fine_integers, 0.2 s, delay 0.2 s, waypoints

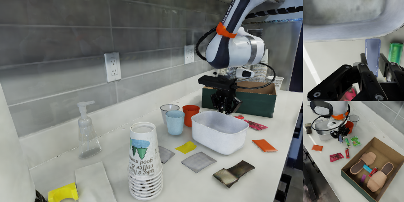R 465 -134 49, -1 1 -100, 100 -9 -1, 22. Camera 84 534 373, 75 -58 -32, -62 -79 -4
46463,-13374,4939,-23127,-21032,28,2157

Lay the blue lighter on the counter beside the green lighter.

46975,-14651,1570,-23065,-21272,14,0
